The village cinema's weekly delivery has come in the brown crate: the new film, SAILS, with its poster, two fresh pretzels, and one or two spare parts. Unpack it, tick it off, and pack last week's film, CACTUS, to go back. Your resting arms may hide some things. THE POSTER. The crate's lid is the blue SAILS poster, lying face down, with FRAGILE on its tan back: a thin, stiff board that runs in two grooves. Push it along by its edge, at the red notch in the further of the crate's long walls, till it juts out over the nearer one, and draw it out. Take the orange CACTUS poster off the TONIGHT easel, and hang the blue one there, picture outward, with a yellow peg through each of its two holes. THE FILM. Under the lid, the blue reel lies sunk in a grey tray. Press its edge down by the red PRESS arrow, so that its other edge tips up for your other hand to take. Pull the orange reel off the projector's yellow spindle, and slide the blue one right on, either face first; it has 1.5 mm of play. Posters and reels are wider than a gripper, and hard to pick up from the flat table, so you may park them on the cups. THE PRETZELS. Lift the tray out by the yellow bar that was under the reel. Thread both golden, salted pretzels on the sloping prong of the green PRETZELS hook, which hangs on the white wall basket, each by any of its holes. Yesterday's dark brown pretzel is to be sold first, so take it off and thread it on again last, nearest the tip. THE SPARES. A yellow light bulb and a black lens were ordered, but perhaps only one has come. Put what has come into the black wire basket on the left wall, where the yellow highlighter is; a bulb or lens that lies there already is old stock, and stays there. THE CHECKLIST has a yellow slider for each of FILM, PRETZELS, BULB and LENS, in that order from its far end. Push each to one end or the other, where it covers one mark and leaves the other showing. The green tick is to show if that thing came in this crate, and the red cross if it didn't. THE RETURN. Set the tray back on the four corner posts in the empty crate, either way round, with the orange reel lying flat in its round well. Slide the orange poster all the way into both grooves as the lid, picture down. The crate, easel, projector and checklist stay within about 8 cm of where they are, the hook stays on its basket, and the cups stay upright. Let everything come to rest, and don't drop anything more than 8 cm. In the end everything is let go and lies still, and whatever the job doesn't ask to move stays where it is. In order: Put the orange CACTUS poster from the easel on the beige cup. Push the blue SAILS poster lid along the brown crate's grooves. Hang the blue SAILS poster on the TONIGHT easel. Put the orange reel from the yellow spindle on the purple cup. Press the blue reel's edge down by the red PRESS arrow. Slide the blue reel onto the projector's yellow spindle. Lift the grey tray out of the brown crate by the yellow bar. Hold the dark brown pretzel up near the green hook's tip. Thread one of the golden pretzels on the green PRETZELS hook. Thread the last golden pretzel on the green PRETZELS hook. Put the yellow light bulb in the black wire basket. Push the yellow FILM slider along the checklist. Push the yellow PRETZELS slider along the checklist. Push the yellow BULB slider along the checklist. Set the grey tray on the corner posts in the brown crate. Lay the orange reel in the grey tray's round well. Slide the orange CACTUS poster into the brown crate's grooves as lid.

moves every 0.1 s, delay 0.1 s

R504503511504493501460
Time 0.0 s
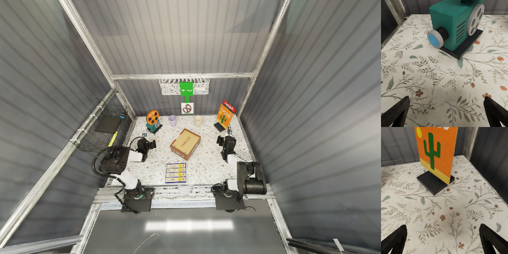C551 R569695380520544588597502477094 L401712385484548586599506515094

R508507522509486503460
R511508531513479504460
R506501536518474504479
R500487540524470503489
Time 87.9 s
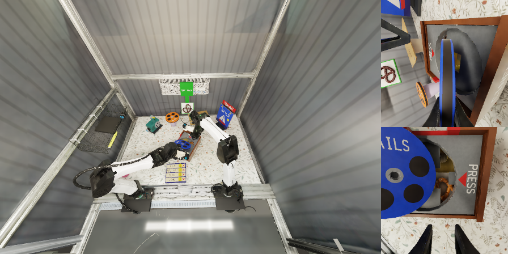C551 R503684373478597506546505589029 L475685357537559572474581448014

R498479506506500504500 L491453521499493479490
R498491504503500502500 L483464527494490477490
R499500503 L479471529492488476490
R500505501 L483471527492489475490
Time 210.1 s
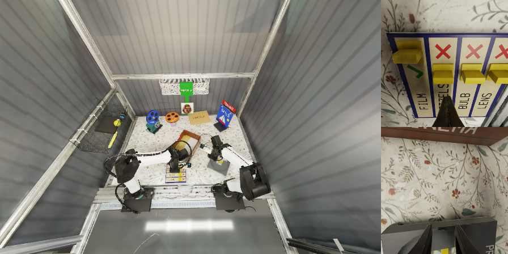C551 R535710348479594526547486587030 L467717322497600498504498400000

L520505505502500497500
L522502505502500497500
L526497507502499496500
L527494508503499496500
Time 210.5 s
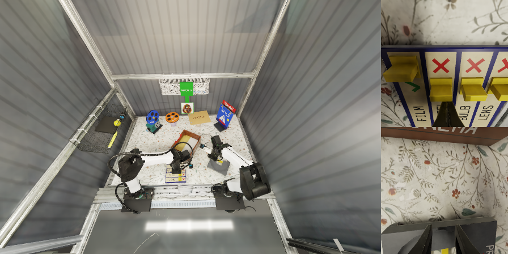C551 R535710348479594526547486587030 L471720321497600498504498400000

L527495507502499496500
L526495506502499496500
L525495506502499497500
L520495506502499497500
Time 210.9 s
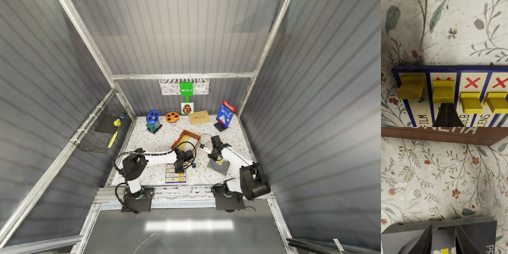C551 R535710348479594526547486587030 L476720322497600499504499400000

L515496505502500497500
L508487505502500496500
L502478505502500495500
L494475498502500496500
L489473491503500495500
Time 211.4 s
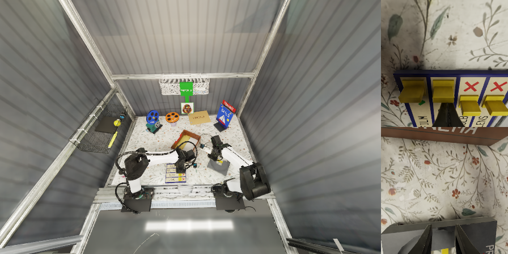C551 R535710348479594526547486587030 L477718322497600498505498400000

L482478482503501496500
L477486476
L484498481
L492506490
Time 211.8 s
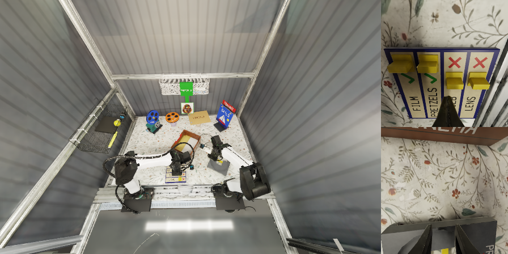C551 R535710348479594526547486587030 L469714315497600499503499400000

L501511498502499497500
L507513503502499496500
L516508505503499495500
L520504505502499496500
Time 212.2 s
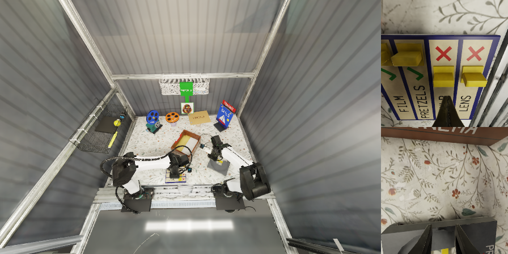C551 R535710348479594526547486587030 L468718313497600499504499400000

L523502504502500497500
L526497506502500496500
L528495507502499496500
L527495506502499496500
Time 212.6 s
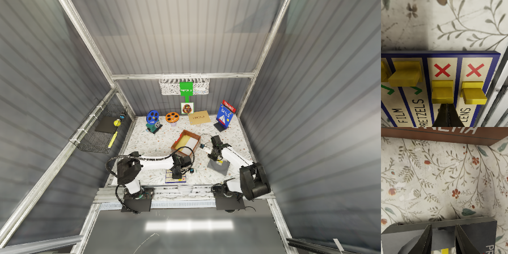C551 R535710348479594526547486587030 L472720313497600498504499400000

L527495505502499496500
L526495505502499496500
L520495505502500497500
L515495504502500497500
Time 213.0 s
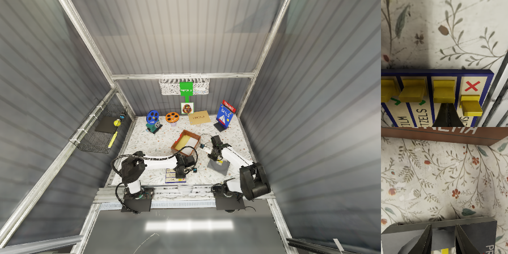C551 R535710348479594526547486587030 L477720314496600499505499400000

L509489504502500496500
L505482504502500495500
L501475504502500495500
L499467504502500495500
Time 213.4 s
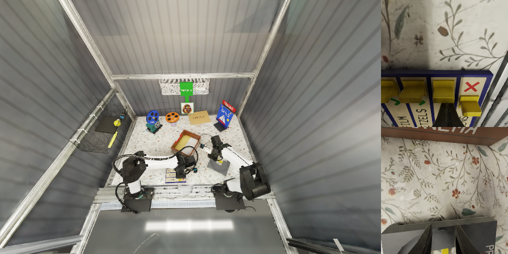C551 R535710348479594526547486587030 L477719314496600498505499400000

L500461504502500495500
L502458504502500496500
L503468505502500497500
L502478504502500497500
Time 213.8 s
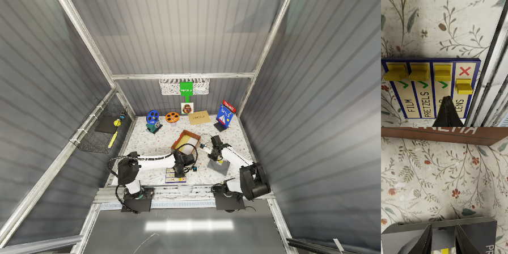C551 R535710348479594526547486587030 L477710313498600499505499400000

L501486503
L502488504502501497500
L503488505502501497500
L504488505502501496500
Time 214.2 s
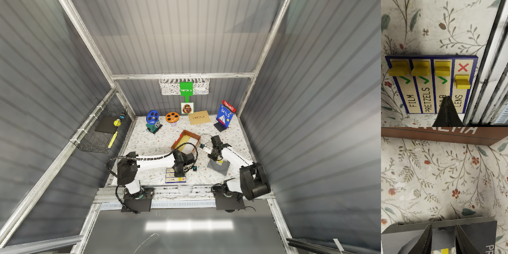C551 R535710348479594526547486587030 L476710313497600499505499400000

L504488505502500496500
L504491505502500497500
L503495504
hold
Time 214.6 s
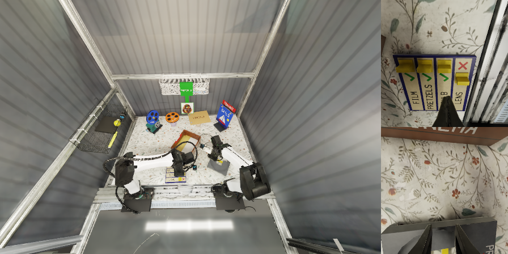C551 R535710348479594526547486587030 L477706314500600500505500400000

L499502501
L499502501
L499502501
L499502500
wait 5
L492497512505502496534
L485491524511503491534
L484489526512503490521
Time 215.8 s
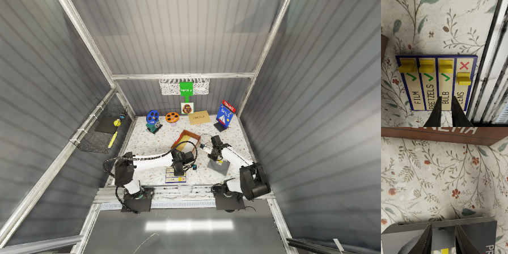C551 R535710348479594526547486587030 L474707316502600502504502400033

L486483531515505486500
L489483534517507484500
L490488529515506487500
L490485532516507486500
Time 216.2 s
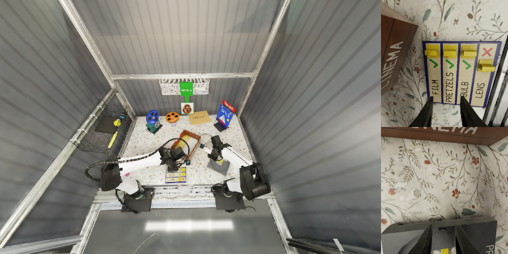C551 R535710348479594526547486587030 L466702325514598515504515401033

L492483535517508484500
L493485530515507486500
L494482530516508485500
L495480531517509483500
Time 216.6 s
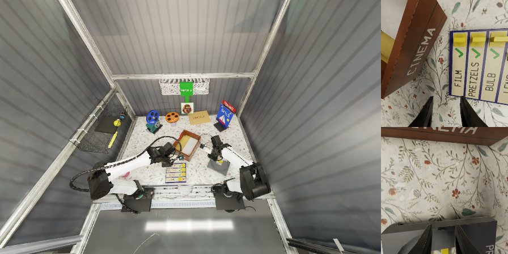C551 R535710348479594526547486587030 L460698334525593528503528404033

L495483527515508485500
L495480531517508484500
L497478533519509484500
L497480530517509485500
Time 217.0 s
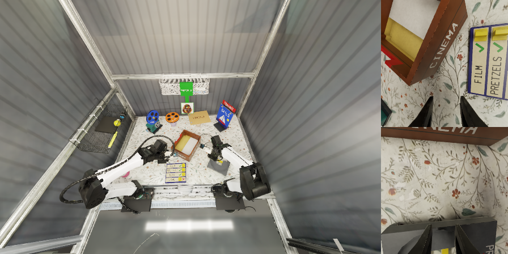C551 R535710348479594526547486587030 L453695343535585539505540408033

L497479534520508486500
L498478538522509487500
L498479537522508489500
L499478541525506492500
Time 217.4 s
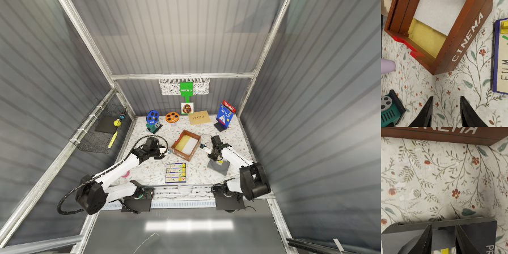C551 R535710348479594526547486587030 L447693353542576550507552415033

L500479544527506494500
L500482541525505495500
L499484544526503497500
L499483547528502498500
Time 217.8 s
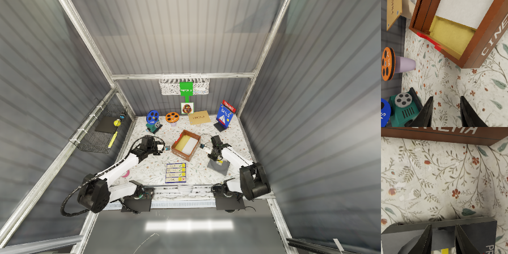C551 R535710348479594526547486587030 L444692363543565562507566425033

L501483540525502498500
L499481544527501499500
L497478547531501499500
L498479541527501499500
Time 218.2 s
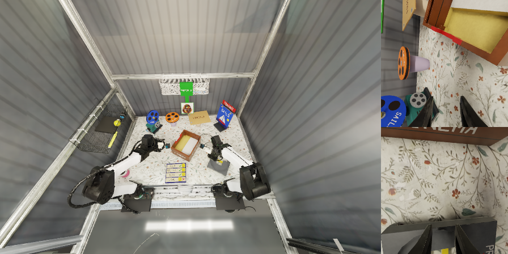C551 R535710348479594526547486587030 L442693375542554573506578438033

L496479542528500500500
L496473545532500500500
L496475538528500500500
L494480538526499500500
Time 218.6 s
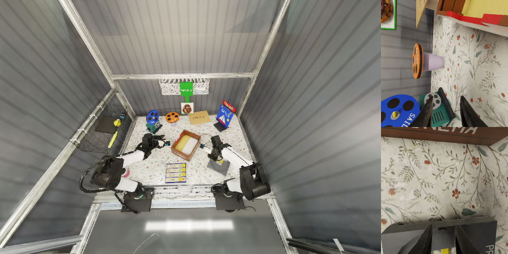C551 R535710348479594526547486587030 L439695386540543581504588452033

L492481539527499501500
L494482533523499500500
L494477536525499500500
L496463539529500500500
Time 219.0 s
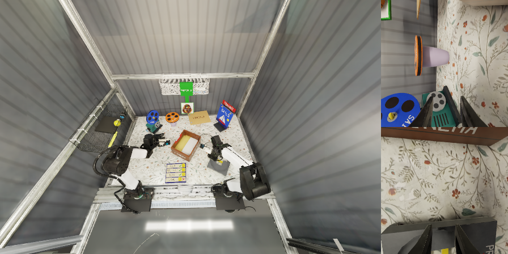C551 R535710348479594526547486587030 L436700393537535586502592461033

L496462541530500500500
L497466529525500499500
L499467523523501499500
L500467520522501499500
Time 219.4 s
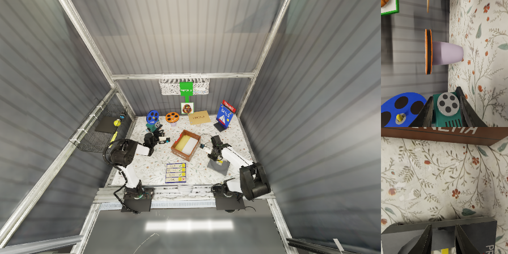C551 R535710348479594526547486587030 L434698402535522591501597476033

L499470521521501499500
L500474517518501499500
L500475515517501499500
L501475513516502499500
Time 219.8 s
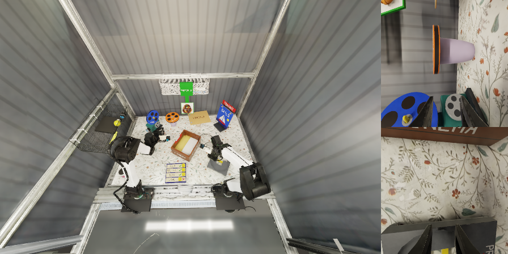C551 R535710348479594526547486587030 L433697407534515593500599484033

L500475513516501499500
L500477512515501500500
L501478510514502499500
L501479507513502499500
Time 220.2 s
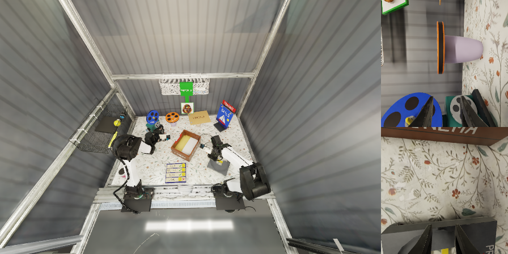C551 R535710348479594526547486587030 L432696411533509594499600491033

L502479504511502499500
L503480502510502499500
L504480502510502498500
L504480502510502498500
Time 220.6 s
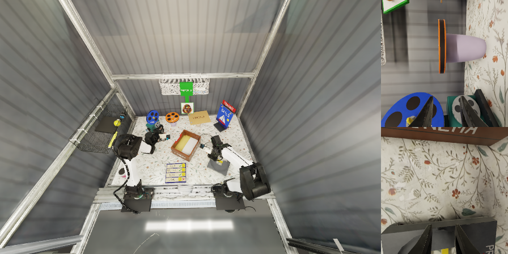C551 R535710348479594526547486587030 L432695411533507594499600493033

L503482502508502498500
L503486501506502499500
L502491500504501499500
L501494500
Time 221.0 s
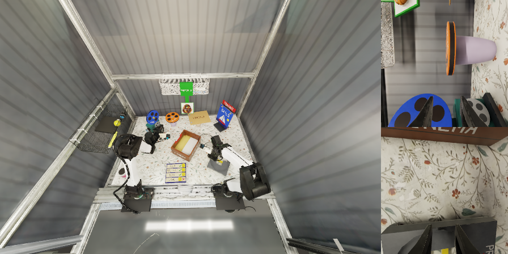C551 R535710348479594526547486587030 L433691412535501594500600500033

L500498500
hold
hold
hold
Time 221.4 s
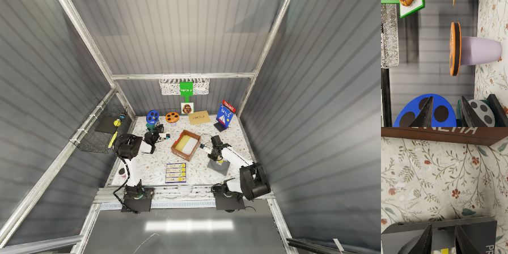C551 R535710348479594526547486587030 L433690412535499594500600501033

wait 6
R514498494502500498500
R528497488504501496500
R528497487503500496500
R529499484503499496500
R526503485502498495500
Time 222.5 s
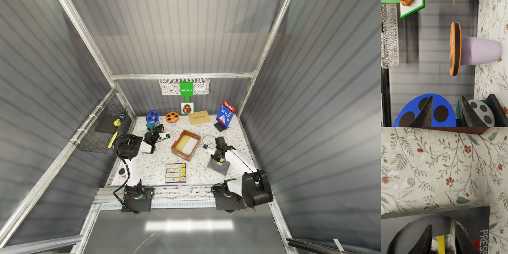C551 R542708347481593532548480585030 L433690412535499594500600501033

R527506483501498495500
R517504486501498496500
R514504489501497497500
R512506489500497498500
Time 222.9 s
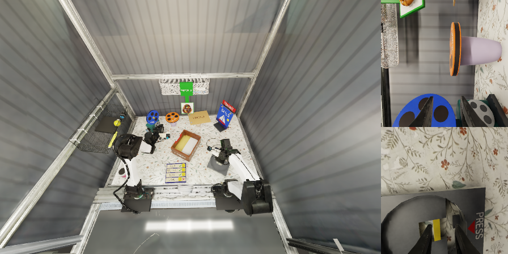C551 R549708344485592535548476584030 L433691412535499594500600501033

R513506489500498498500
R509505490
R507504491500498499500
R506504491
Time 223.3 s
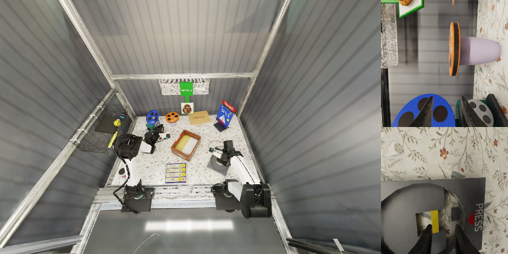C551 R553709342487592536548474584030 L433691412535500594500600500033

R506505491
R506505491500498500500
R503505492
R500504493
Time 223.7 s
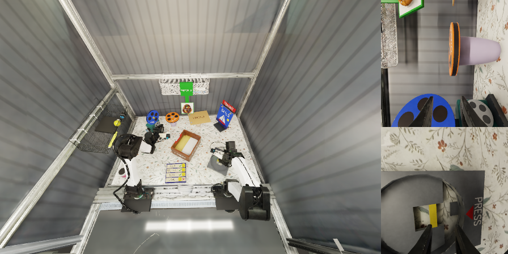C551 R556709341489592537547472584030 L433691412535500594500600500033

R498503495
R498504495
R498503495
R498504495
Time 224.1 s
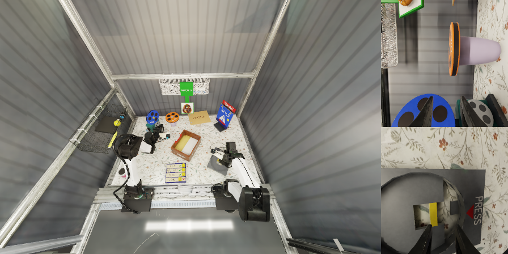C551 R556709341488592537546472584030 L433691412535500594500600500033

R498503496
R499502497
hold
hold
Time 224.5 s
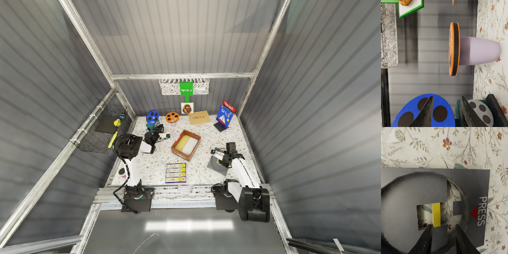C551 R556710340487592536546473585030 L433691412535500594500600500033

hold
hold
R500507500494500500500
R500514500489500501500
R500519500485500501500
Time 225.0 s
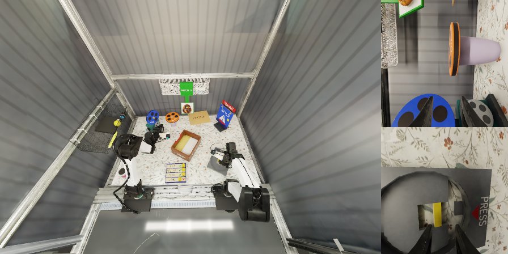C551 R555713338487594532546478586030 L433691412535500594500600500033

R500515505487500501500
R500505509493500500500
R501502510495500500500
R500503509496500500500
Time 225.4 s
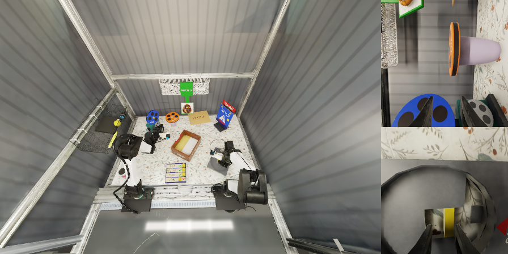C551 R555718338486597517546491588030 L433691412535500594500600500033

R500505507495500500500
R500505507495500500500
R501505508495500500500
R501504508495500500500
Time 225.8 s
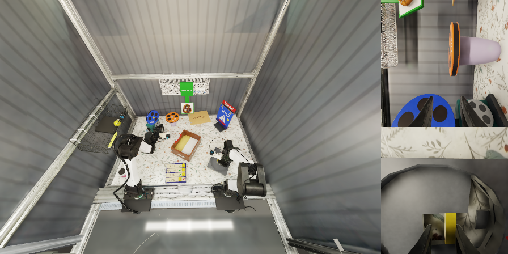C551 R555721338485598510546498589030 L433691412535500594500600500033

R500504507496500500500
R500501507
R500499507
R500497507
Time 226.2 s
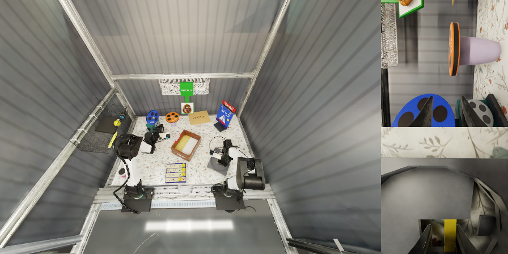C551 R555723338485599506546502589030 L433691412535500594500600500033

R500497507
R500497507
R501498506
R501500502
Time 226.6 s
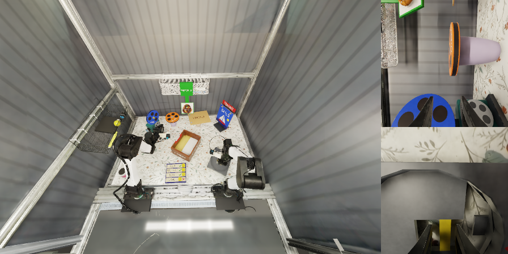C551 R555722340485599507546500589030 L433691412535500594500600500033

hold
hold
hold
R500500500500500500470
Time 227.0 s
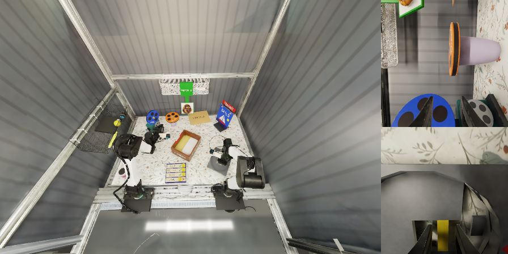C551 R555722340485599507546501589030 L433691412535500594500600500033

R500500500500500500470
R500500500500500500489
R500500500500500500490
R500500500500500500490
R500496492497500500490
R499492485493500500490
R499482481491501500490
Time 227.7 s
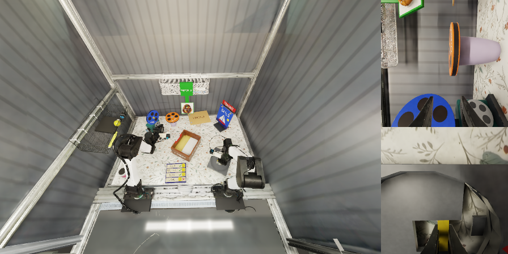C551 R555722339485599506546502589012 L433691412535500594500600500033

R499473478491501500490
R499458486494505500490
R498448492496508499490
R484449506498509498490
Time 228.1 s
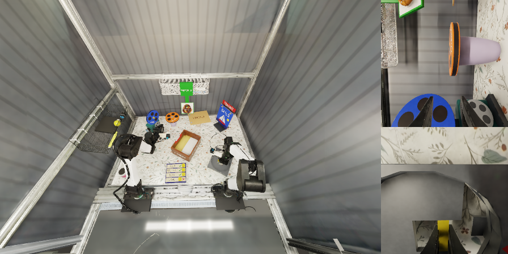C551 R555713337485599502548506588012 L433691412535500594500600500033

R469456514499509498490
R462468514498507498490
R466476512497507498490
R472482510496506497490
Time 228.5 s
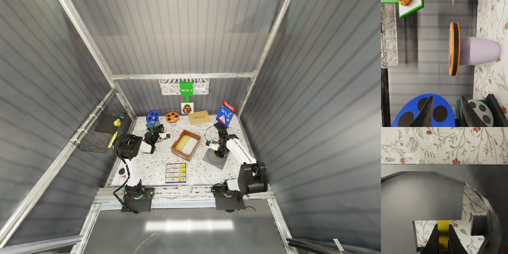C551 R543698345485599506550503587012 L433691412535500594500600500033

R472482511497505497490
R471480513499504497490
R471480514499503498490
R470482516500503498490
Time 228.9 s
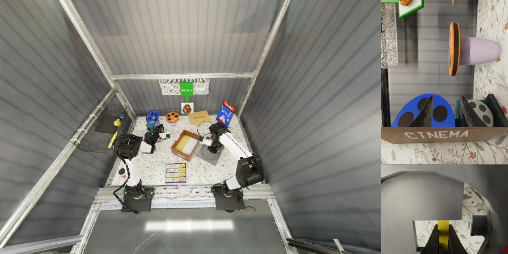C551 R532692350486599505550503587012 L433691412535500594500600500033

R470485517501502498490
R468487518502501499490
R477491513
R476493514501501499490
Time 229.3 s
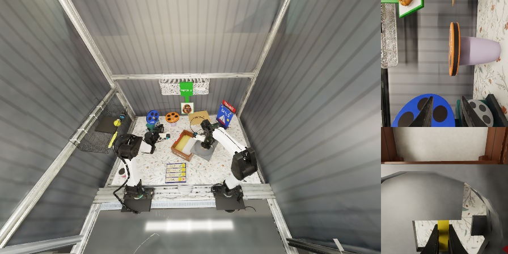C551 R521688356485599505549503587012 L433691412535500594500600500033

R473494515501500499490
R465494519
R474496514
R475497514502501499490
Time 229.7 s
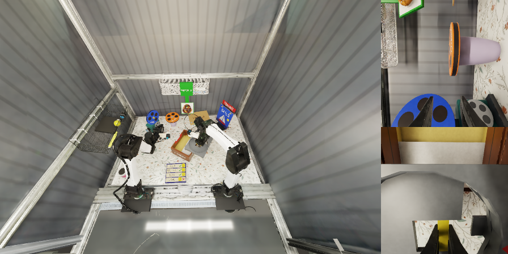C551 R510687362485599505547502588012 L433691412535500594500600500033

R474498515502501499490
R465497520503500500490
R474499514
R475500513
